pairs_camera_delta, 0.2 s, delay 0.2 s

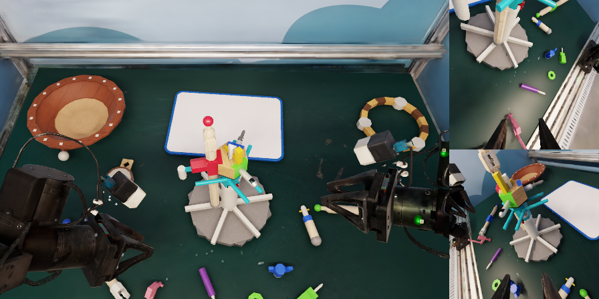R 177 75 538, -83 -8 55, 52 -50 70, 31. L -138 157 535, 67 20 72, 63 37 -69, 36. Camera 703, 1 -54 -84

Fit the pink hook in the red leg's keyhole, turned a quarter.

R: position x=+0 y=+0 z=+0 rotation rx=+0.1 ry=+0.0 rz=+0.0 grip=+1 | L: position x=-13 y=+35 z=+7 rotation rx=-8.4 ry=-21.6 rz=-2.2 grip=+1
